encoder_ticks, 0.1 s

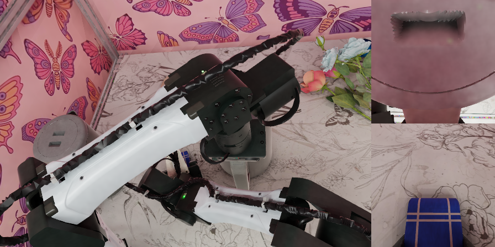R joints 72 140 104 -17 36 37, 272 221 17, 70 29 -65, 38 -92 0, 51. L joints -52 102 106 -88 -9 -53, 232 52 215, 19 0 -98, 3 -100 1, 34. Camera -2 4 700, 50 27 -82, 14 -96 -23
2870,3641,3229,1860,2452,2471,51,1455,3205,3255,1050,1943,1444,34

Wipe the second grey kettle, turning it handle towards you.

2869,3648,3232,1845,2448,2467,10,1455,3205,3255,1050,1943,1444,0
